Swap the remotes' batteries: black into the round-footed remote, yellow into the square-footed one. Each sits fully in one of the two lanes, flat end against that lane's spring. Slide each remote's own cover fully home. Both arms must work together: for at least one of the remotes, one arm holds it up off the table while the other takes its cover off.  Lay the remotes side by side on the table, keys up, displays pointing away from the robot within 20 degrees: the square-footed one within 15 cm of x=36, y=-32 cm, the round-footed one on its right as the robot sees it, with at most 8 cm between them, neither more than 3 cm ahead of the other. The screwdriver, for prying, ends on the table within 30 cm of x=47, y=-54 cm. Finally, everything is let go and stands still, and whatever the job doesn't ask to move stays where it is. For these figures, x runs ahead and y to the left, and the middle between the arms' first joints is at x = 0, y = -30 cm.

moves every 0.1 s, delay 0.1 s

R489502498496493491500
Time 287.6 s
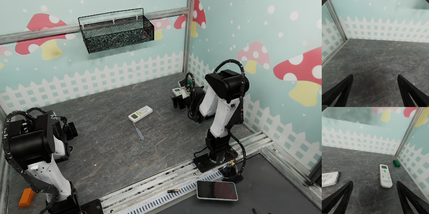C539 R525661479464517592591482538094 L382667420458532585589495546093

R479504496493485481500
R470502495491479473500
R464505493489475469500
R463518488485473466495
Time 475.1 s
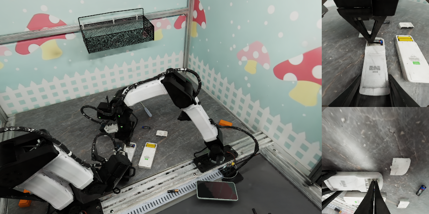C539 R459684410501600500516500599000 L459688386513556582599501484052

R505509499
R506511499
R508513499
R508514498
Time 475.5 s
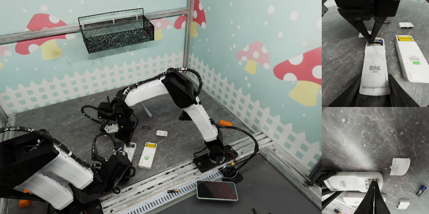C539 R459684410499600501516500599000 L459688386513556582599501484052

R509516498499500497500
R510516498499500496500
R510516499499500496500
R510516498499500495500
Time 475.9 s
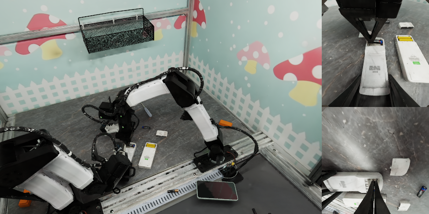C539 R459684410497600501516500599000 L459688386513556582599501484052

R510516498499500495500
R510516498499500495500
R510516498499500495500
R509513498499500495500
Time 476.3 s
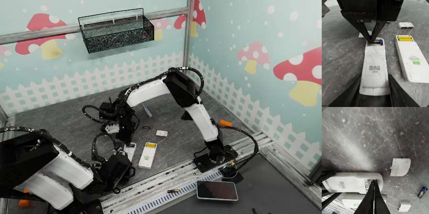C539 R459685410497600501516500599000 L459688386513556582599501484052

R507511498499500495500
R507511499499500495500
R507510499499500496500
R507510499499500496500
R507510498499500496500
R507510498499500496500
R507510498499500496500
R507510498499500496500
R507510498499500496500
R507510499499500496500
R505500499499500496500
R504491499499500496500
R503482500499500496500
R502474501499500496500
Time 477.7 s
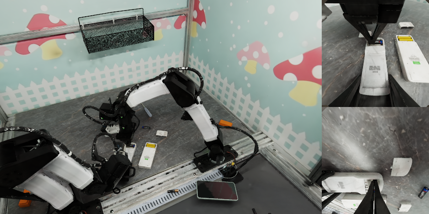C539 R460685410498600501516500599000 L459688386513556582599501484052

R508474514500500501507
R513475528501500506507
R522479541501500509509
R521474547502499513506
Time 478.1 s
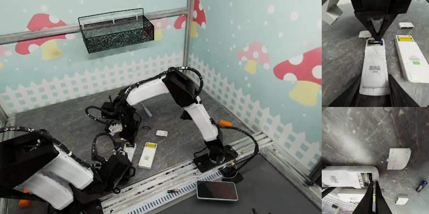C539 R467685413506600499518500598004 L459688386513556582599501484052

R513471547503497518507
R509472546504495519505
R509476545504494518507
R509477546504494518505
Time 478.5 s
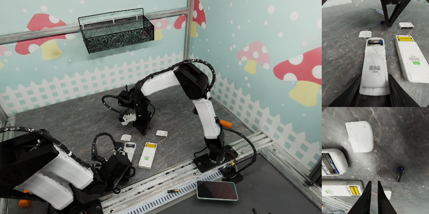C539 R478684428501600499521500598013 L459688386513556582599501484052

R506480540504494517505
R502481533505494516500
R492486520505494514500
R486490512504494513500
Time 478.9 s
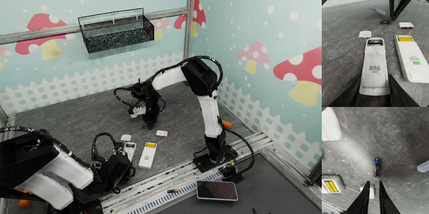C539 R486685439495600500520501598018 L459688386513556582599501484052

R483491508504495512500
R483491507504497511500
R484490508503498510500
R484489508503498509500
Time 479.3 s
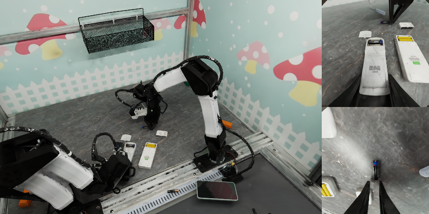C539 R486687440492600500517501599018 L459688386513556582599501484052

R485488507503499509500
R486489507502499508500
R487489506502499507500
R487488506502499507500
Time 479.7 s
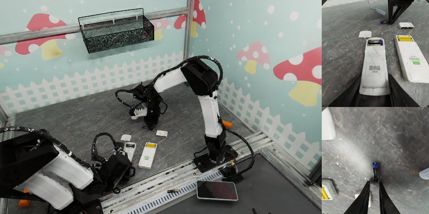C539 R486688440491600501517500599018 L459688386513556582599501484052

R487488506502499507500
R488488506502499507500
R488488505502499507500
R488488505502499507500
R489488505502499506500
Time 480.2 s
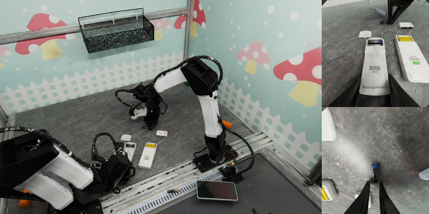C539 R485688440490599501516500599018 L459688386513556582599501484052

R491489504501499505500
R493489504501499504500
R494490504502500504500
R495491504502500503500
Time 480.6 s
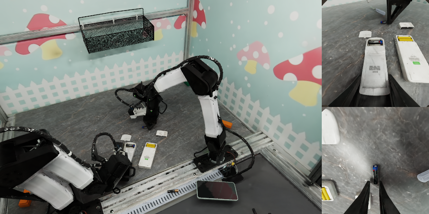C539 R484687440487599501516501599018 L459688386513556582599501484052

R497494502
R499498501
hold
hold
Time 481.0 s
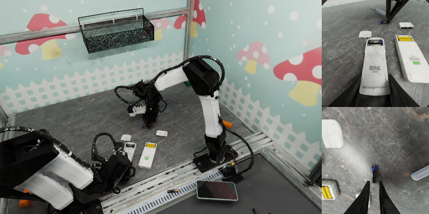C539 R482685441484599503516500599018 L459688386513556582599501484052

hold
R501502499
R500503499
R501505499
R501507498
R502510498
R503513497
R505514496
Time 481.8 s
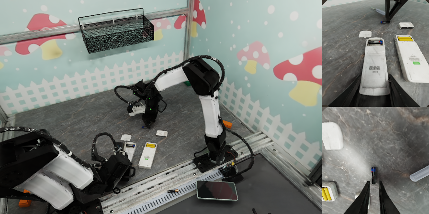C539 R482685442483598504516499599018 L459688386513556582599501484052

R505515496
R504514496
R504513496
R504512496498500497500
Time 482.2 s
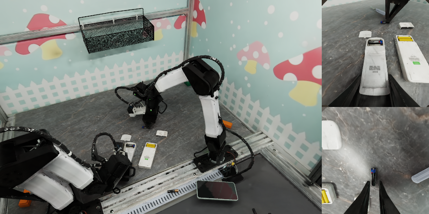C539 R482686442482598504516499599018 L459688386513556582599501484052

R505512496498500497500
R506512495498500497500
R505512495498500497500
R505511496498500497500
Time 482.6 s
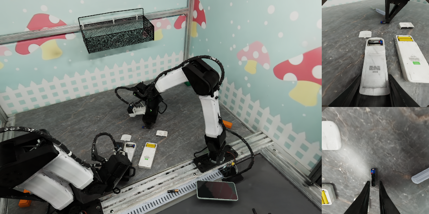C539 R482687442482598504516499599018 L459688386513556582599501484052

R503508497
R502506498
R501503498
hold
